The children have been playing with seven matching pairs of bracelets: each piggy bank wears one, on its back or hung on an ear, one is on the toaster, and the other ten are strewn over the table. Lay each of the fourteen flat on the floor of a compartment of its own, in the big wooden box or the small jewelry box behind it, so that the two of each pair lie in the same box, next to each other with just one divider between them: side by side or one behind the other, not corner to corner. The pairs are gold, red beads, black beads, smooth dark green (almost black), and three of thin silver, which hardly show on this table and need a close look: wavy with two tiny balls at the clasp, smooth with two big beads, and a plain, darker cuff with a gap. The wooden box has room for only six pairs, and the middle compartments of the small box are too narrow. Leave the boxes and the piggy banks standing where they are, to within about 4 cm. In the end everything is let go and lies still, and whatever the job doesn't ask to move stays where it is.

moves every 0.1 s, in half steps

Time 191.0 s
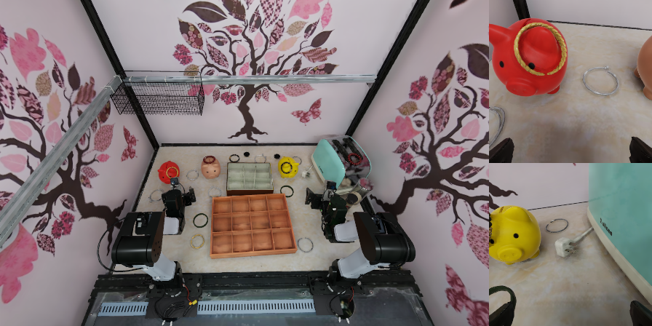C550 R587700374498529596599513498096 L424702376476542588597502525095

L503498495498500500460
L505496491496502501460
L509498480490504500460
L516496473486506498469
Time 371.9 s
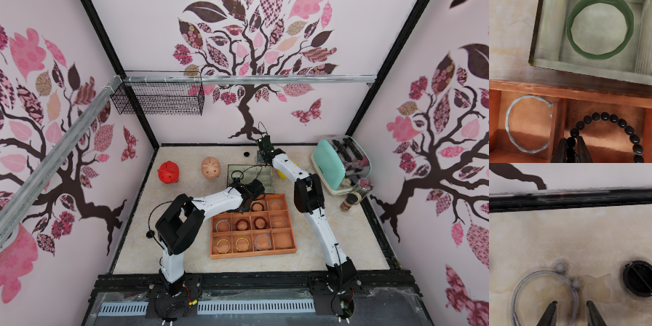C550 R530712437503573568600500496026 L489707359476589540597518518009

R502520510 L507538503494500499492
R502520510496498501500 L506538501494500499491
R502518510 L504534501494498499492
R501520508 L504532501494498499491
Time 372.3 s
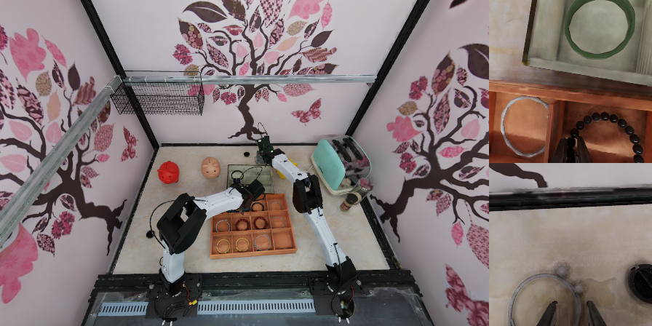C550 R530714438503573568600499497026 L489709359476589539597518519009

R503524508 L502528502494498499491
R503522508 L502526502494500499492
R503522508 L502526502494500499492
R505524507 L504526501494500499492
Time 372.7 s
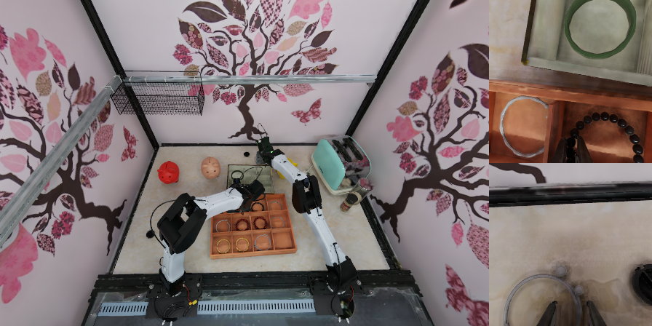C550 R530716439503574567600499497026 L489709359476589539597518519009

R503522508 L504526501494500499492
R503522506498498500500 L504526501494500499492
R503522504498498500500 L504526501494500499492
R502522502 L504526501494500499492
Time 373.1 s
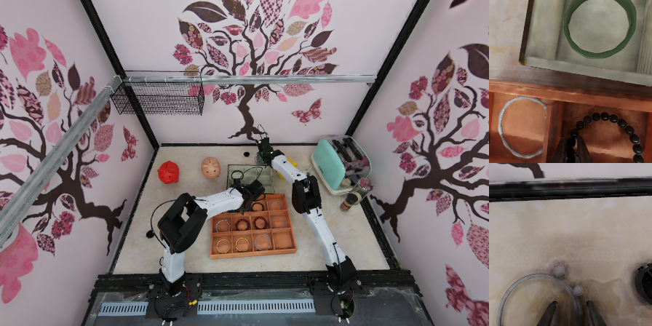C550 R530717439503574567600499497026 L490710359476589539596518519009

R504526499496498499500 L504522499
R505532495494498499500 L502512502
R505534495493498497500 L502504502
R507540493491498497500
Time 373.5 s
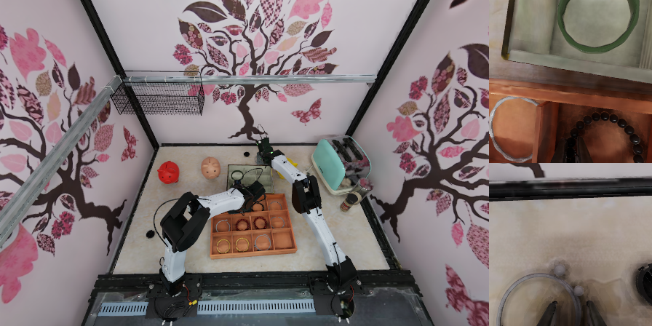C550 R530718439503575567600499497026 L490712359476590537597518518009

R506544491489498498500
R508548488489498496500
R508552486487498496500
R500500500500500500500 L500500500
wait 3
R503518493494500499474 L500500500500500500514
R505534485489500496474 L500500500500500500507
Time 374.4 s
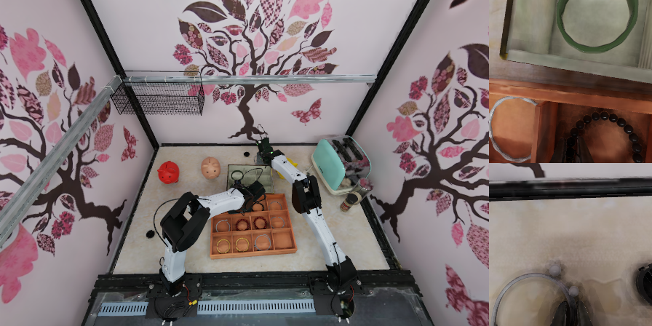C550 R530718439503575567600499497008 L490712359476590537597518518015

R503532485489500498490 L498490498500500500505
R506532487491500497495 L495480497498500502500
R501500496498500500495 L495460497
R499468504504500501495 L497438496
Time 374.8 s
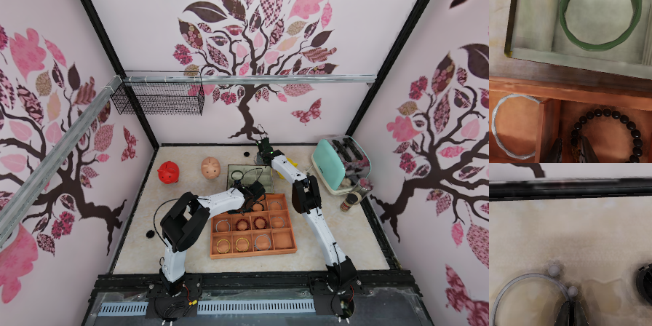C550 R530718439503574567600499497006 L490711358475590536596520518016

R497444507509500505495 L498424500502500498500
R495420509513500506495 L494414501505500495500
R496392511517500507495 L467416496503494491500
R494364513522500510495 L439420490498490490500
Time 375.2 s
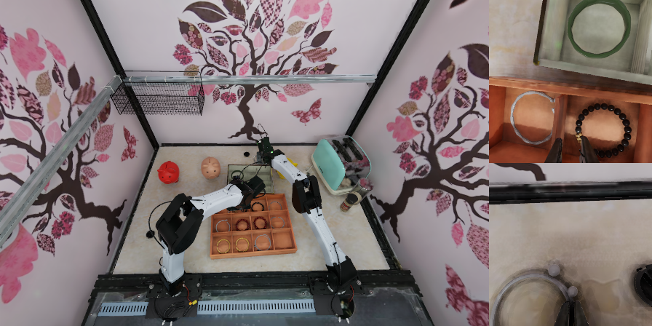C550 R530715439502574568600499497006 L488703359476590536596517520016

R494338513524500512495 L402426485490482488500
R495326509526500512495 L375436473481478487500
R505340485516504509495 L362450464473474483500
R515356459506508509495 L362458457470472479500
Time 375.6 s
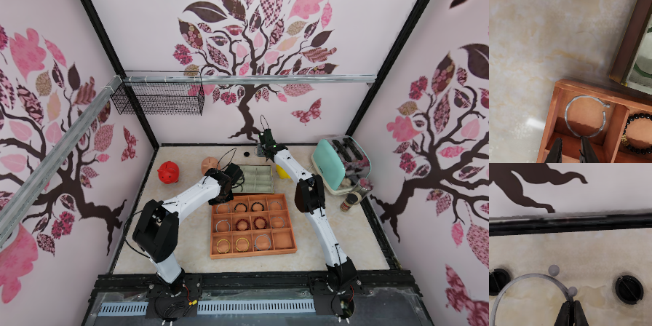C550 R530699439500569572600503497006 L468693358479594526593511535016

R528382416491516506495 L378468454471474475500
R538412382476522504495 L392474452473474472500
R543438354470528501495 L412480453479478471500
R538454337467530500495 L425484454483478471500
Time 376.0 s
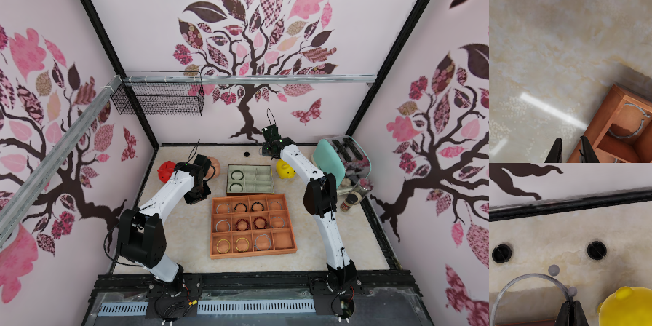C550 R536688423506578563599502488006 L448690355488599511585505552016

R534468325467530498495 L440486458487482474500
R534472325471532497495 L451486462490484477500
R536476327477530494495 L464488468493488483500
R538482327483530493495 L470490471496490487500
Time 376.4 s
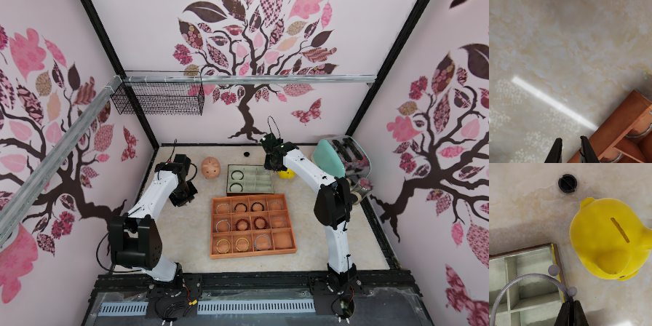C550 R539687395515587547597496477006 L438689352496600506578499563016

R537486329486526492495 L482492477496494491500
R535488331490524492495 L489490482499498492500
R532492336497520492495 L498490486
R532498338498516490495 L502490486
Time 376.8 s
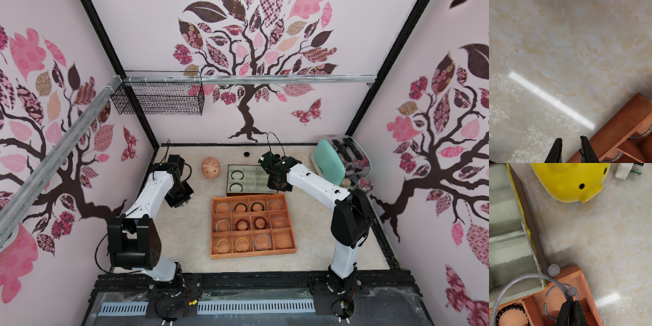C550 R543688368522590538595489471006 L436690351499600505576498565016

R531504344503508491495 L502490487
R529506353505504493495 L502490487
R527508367507500493495 L502488487
R523508380509496494495 L502488487
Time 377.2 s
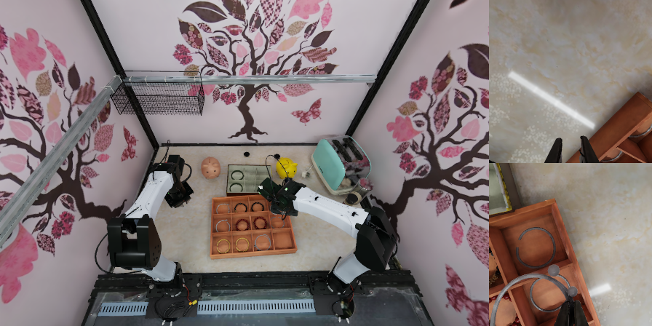C550 R544691343524590538596486474006 L436690351499600504576498565016

R522510397511492496495 L502488487
R522512407511490496495 L502488487
R519508425512490498495 L502488489
R516508438512490498495 L500490490
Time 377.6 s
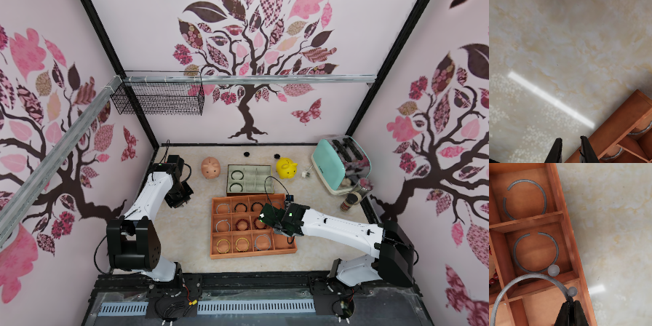C550 R546695327521589541597485484006 L436689350500600505576497564016

R516508452510492498495 L501496494
R516508463510492498495 L499500496
R514504477508496497495 L499500496
R512502488508498497495
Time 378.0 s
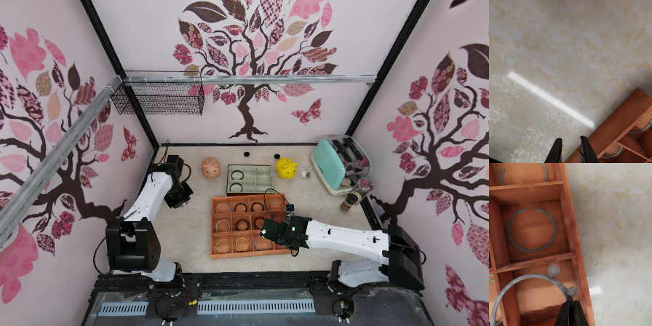C550 R546697320519588543598484490006 L436688350500600505577497564016

R512498498508500497495
R513496502508502497495
R513494502506502497495
R513492502506502497495
R513492502506502497495
